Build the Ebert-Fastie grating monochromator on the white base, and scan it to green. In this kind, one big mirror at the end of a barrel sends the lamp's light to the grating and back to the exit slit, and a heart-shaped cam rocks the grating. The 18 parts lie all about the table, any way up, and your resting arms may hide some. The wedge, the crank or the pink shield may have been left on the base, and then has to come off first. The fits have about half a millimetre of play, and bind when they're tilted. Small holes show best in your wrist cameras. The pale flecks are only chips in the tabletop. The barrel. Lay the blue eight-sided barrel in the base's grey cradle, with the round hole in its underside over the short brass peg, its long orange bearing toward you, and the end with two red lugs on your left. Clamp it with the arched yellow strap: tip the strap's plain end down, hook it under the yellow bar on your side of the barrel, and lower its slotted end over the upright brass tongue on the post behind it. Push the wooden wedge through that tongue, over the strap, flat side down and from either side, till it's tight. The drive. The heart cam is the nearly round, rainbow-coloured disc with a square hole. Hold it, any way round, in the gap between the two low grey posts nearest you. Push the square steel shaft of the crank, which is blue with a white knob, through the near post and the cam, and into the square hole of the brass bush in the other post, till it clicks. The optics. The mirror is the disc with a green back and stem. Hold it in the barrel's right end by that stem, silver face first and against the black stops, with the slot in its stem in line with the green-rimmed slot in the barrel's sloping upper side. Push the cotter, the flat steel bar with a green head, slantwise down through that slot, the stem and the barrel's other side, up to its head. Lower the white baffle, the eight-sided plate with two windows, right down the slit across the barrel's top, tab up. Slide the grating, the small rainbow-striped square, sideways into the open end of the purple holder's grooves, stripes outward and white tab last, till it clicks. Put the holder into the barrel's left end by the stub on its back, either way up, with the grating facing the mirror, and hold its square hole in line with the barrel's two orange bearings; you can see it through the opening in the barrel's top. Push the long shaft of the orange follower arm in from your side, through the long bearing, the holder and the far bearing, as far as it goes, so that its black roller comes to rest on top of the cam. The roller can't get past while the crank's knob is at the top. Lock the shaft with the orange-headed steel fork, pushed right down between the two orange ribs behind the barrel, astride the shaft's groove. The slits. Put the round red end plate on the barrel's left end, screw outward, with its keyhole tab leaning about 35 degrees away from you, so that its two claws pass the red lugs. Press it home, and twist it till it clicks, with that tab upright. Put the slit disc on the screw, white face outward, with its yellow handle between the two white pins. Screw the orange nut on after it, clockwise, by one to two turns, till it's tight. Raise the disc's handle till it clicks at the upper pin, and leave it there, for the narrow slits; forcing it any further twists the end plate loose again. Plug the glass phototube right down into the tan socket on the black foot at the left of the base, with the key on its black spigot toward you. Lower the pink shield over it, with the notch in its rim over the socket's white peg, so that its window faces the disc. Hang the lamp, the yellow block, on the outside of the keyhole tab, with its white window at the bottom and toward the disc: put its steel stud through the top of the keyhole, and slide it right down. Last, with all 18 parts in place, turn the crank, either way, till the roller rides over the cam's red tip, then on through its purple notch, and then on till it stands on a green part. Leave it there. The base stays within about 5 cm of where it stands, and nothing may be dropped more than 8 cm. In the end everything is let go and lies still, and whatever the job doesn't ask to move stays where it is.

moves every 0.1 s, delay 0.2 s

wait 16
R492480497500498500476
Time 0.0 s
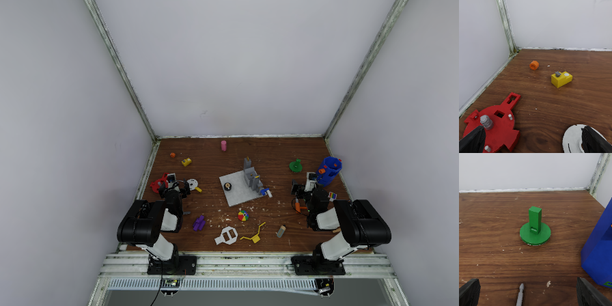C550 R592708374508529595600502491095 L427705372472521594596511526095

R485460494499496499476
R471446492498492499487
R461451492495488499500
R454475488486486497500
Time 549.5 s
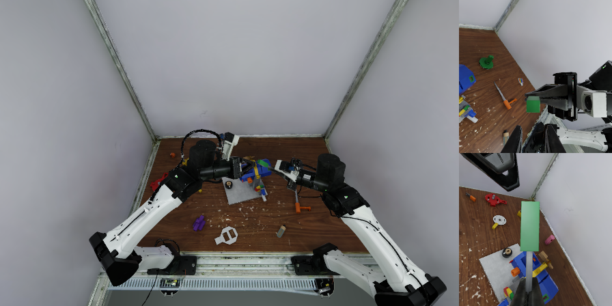C550 R538644348423529556540454579005 L519630343589529535545432441026

L516505507
L511500505
L508496504
L507493504
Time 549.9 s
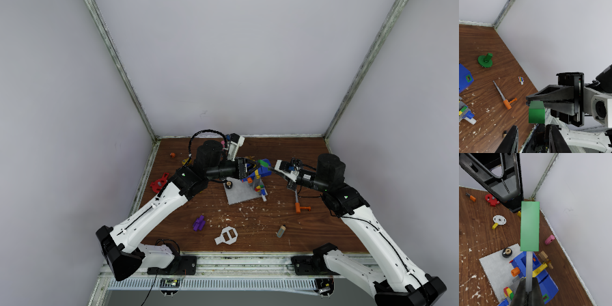C550 R538644348423529556540454579005 L524634345589531533545433442032

L508494505
L509495505
L507495504
L507494504
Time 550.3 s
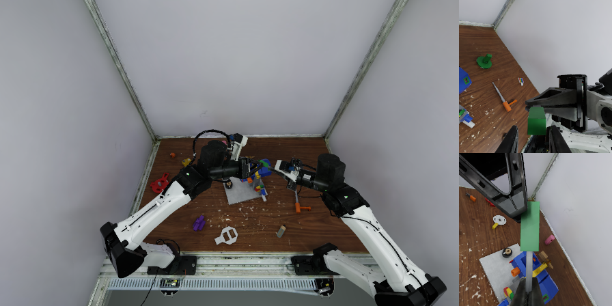C550 R538644348423529556540454579005 L526635345589530534545433441032

L508493504
L507493504
L504493503
L502494502
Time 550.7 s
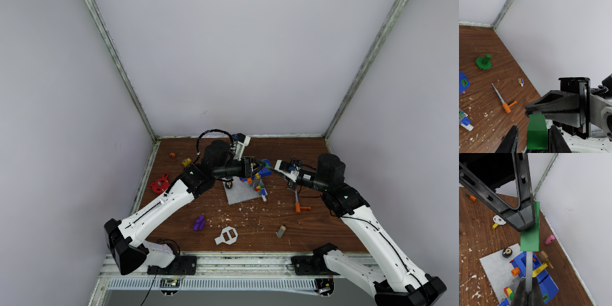C550 R538644348423530556540454579005 L529635346589530534545433441032

L501493501
L501493501
L500493501
L500494501
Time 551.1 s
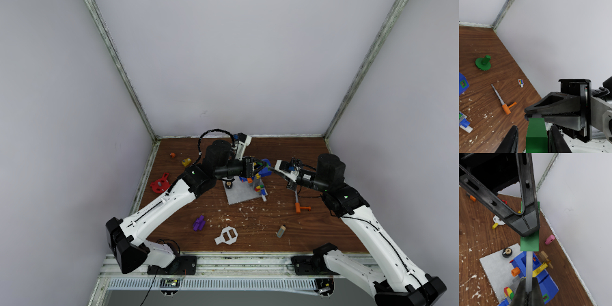C550 R538644348423530556540454579005 L529635347589530534545433441032

L500494501
L500494501
L500494501
L500494501
L500494501
L500496501
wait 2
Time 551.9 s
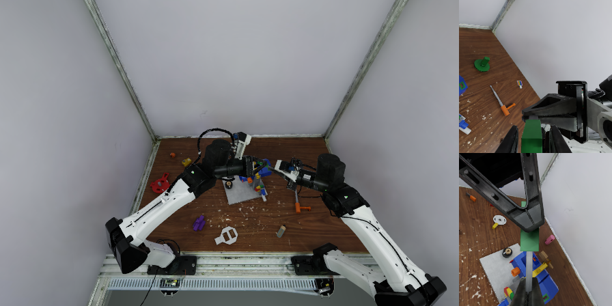C550 R538644348423530556540454579005 L529634347589529534544433441032

L500501501500501500475
L500501500500501500475
L500500500500501500487
L501499499500501499492
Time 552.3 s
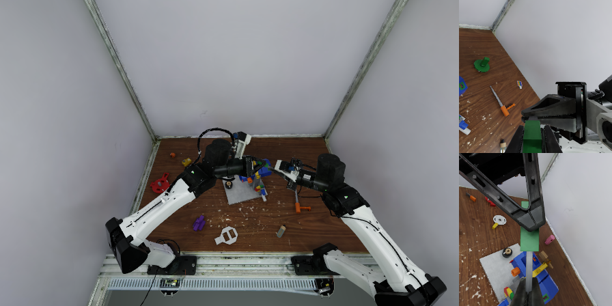C550 R538644348423529556540454579005 L529634347589529535545433441018

L500499499500501499492
L500499499500501499492
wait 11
R500500500501500500514
R500500500501500500509
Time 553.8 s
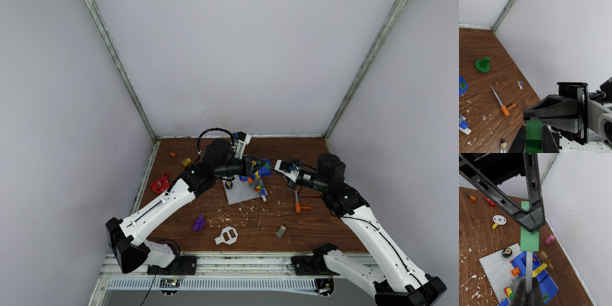C550 R538644348423530557540454579005 L529634347589529535545432441016

R500500500501500500506
L498502502
L498504503500498502490
L498504503500498502490
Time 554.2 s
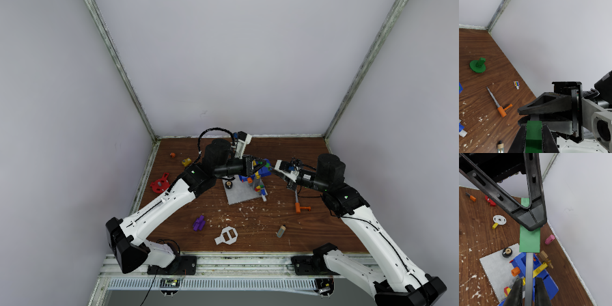C550 R538644348423530557540454579014 L530633347591527532542432440016

L498504502500498502490
L498504503500498502490
L498504503500498502490
L498504503500498502490
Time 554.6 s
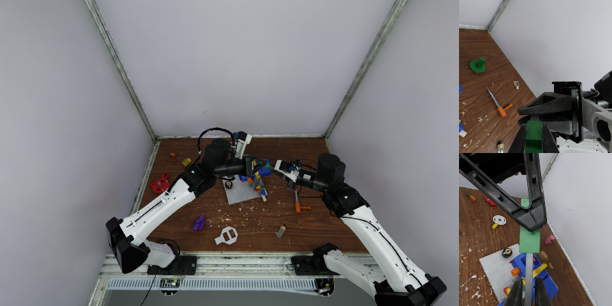C550 R538644348423529557540454579014 L530633346591527532542432440016

L498504502500498502490
L498504502500498502490
L498504503500498502490
L498504503500498502490
L498504503500498502490
L498504503500498502490
L498504503500498502490
L498504502500498502490
L498504502
L499504501
L499503501
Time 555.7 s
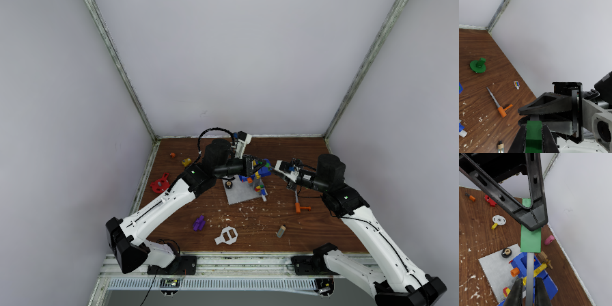C550 R538644348423529557540453579014 L530633347591527533542432440016

L499504500
L499503500
L499503500
R508498495 L499503500
R515495489 L499503500
R522493484 L499503500
R525493482 L499503500
R523485487498501501500 L499502500
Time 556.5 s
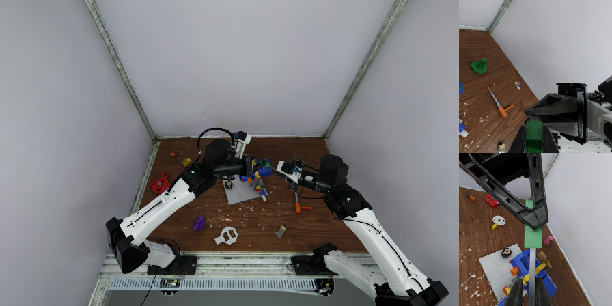C550 R540643346423528557541452578014 L530633347590527533543432440016

R520475493500502502500
R520459503502506505500
R522450511504510507500
R527445519503514510500
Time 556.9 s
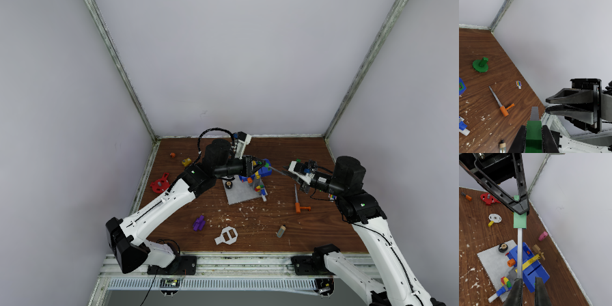C550 R548637344425526561545451575014 L529634347590528533543432440016

R530445527501517513500
R533451534498519515500
R534454536496521517500
R535462536494521517500
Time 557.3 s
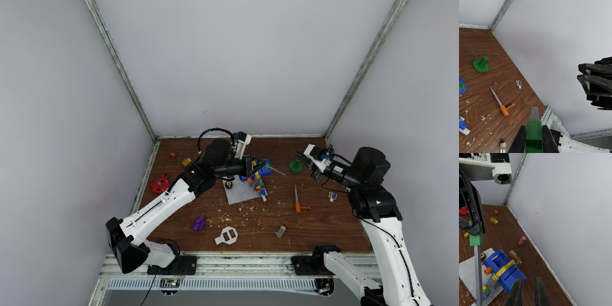C550 R556620349433515573559451564014 L529634347590528533544432440016

R535468535494521517500
R528478528494517514500
R528484529493518514500
R531488533491519516500
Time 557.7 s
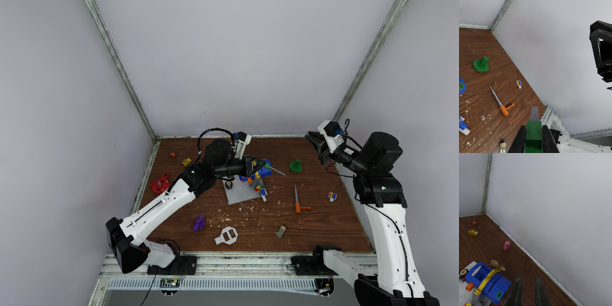C550 R565610360446511583576464554014 L529634347590528533544432440016

R526489525494516513500
R528494527492517513500
R529499530490517514500
R532504537488520516500
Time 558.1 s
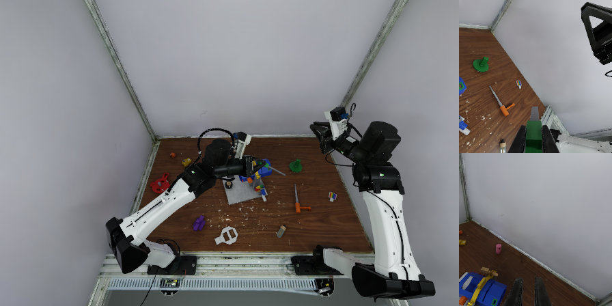C550 R571609369457512589587478545014 L529634347590528533544432440016

R534514539485521517500
R526513527488516513500
R525515525488516513500
R525517525488517513500
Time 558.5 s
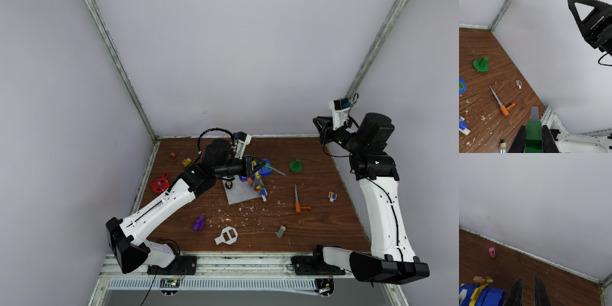C550 R578611380469518593594494533014 L529634347590528533544432440016

R521513521491515511500
R521521523489515510500
R521526524487516510500
R519523522489514509500
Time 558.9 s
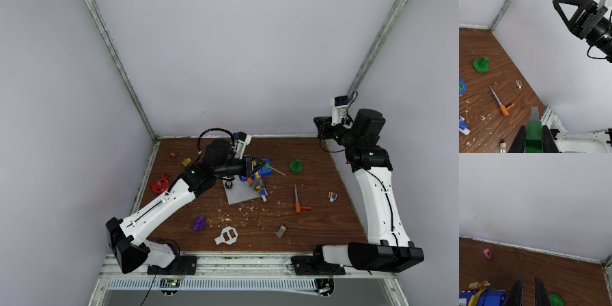C550 R582617387478526594598507521014 L529634347590528533544432440016

R518528522488515509500
R516531520487515509500
R514528518488514508500
R512533518487514507500
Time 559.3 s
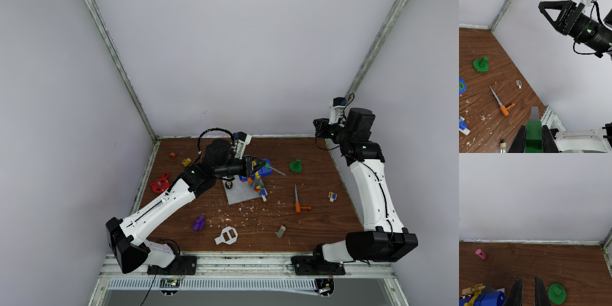C550 R587626393487537592598516507014 L529634347590528533544432440016

R511536517486515506500
R510534516487514505500
R510537515487514505500
R510539513486515504500
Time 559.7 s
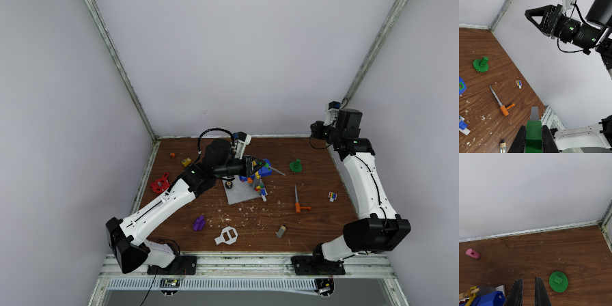C550 R589637399495549587597522493014 L529634347590528533544432440016

R509540511486515503500
R508543510486514502500
R507545508486514501500
R508546506486514500500
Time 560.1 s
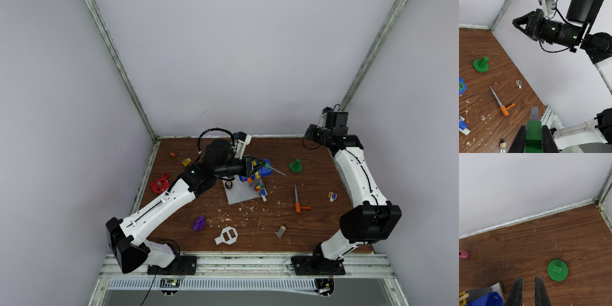C550 R590650403502561579595524479014 L529634347590528533544432440016

R507535504489511500500
R507539501488511499500
R506543499487511498500
R505551498485511497500
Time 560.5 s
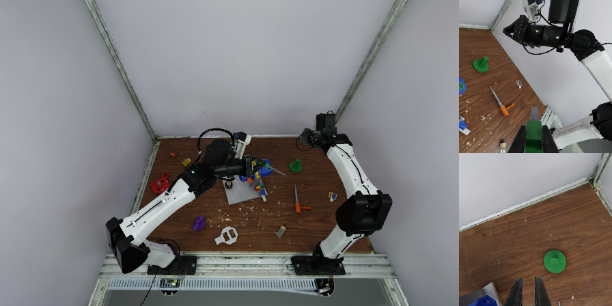C550 R590662405509570571592521468014 L529634347590528533544432440016

R504546498486510497500
R506548496486509496500
R506547494486510495500
R506552493485510495500
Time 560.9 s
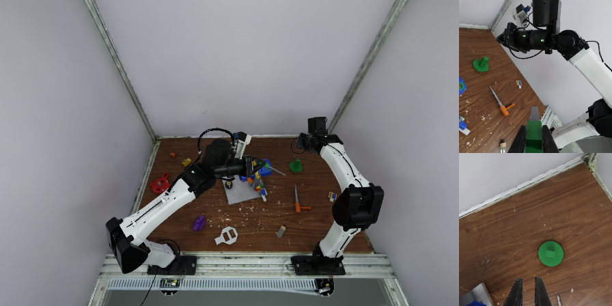C550 R589673405514577562590516460014 L529634347590528533544432440016

R506544493487508495500
R508545493488507495500
R509542493490507495500
R509541495491506495500
